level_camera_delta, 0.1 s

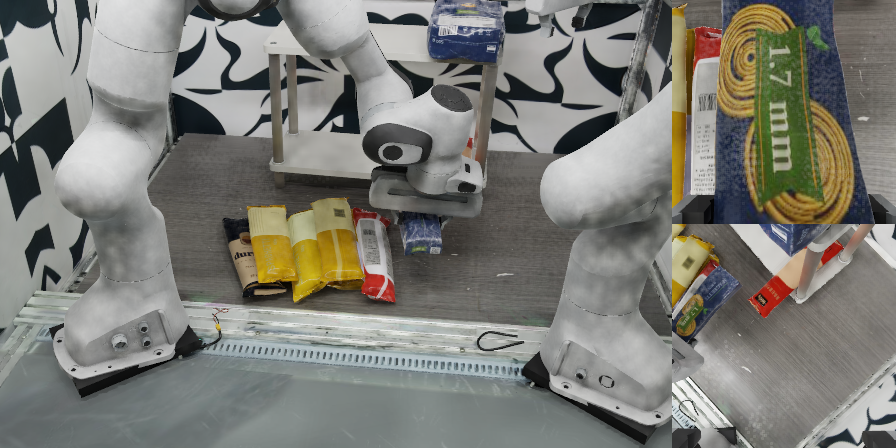R 399 372 1224, -2 100 -1, 77 2 64, 78. L 155 701 1103, -9 97 24, 99 11 -4, 63. Camera 826, 0 54 84, 100 0 0

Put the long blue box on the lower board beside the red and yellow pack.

R500500500 L499503553500505498460
